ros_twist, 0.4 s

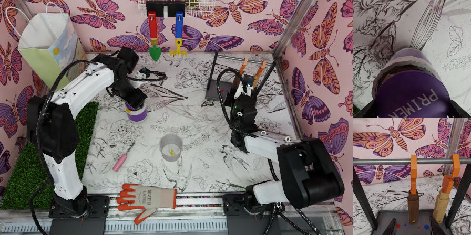R 400 -282 189, 96 -23 -12, -24 -97 0, 36. L 374 129 123, 12 -13 -98, -63 -77 2, 76. Camera -93 -21 849, 47 -2 -88, -2 -100 2

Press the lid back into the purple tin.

right_twist: {linear: {x: -0.001, y: 0.000, z: -0.001}, angular: {x: 0.00, y: 0.00, z: 0.00}}
right_gripper: {position: 0.037}
left_twist: {linear: {x: -0.001, y: 0.000, z: 0.000}, angular: {x: -0.01, y: 0.00, z: 0.00}}
left_gripper: {position: 0.035}
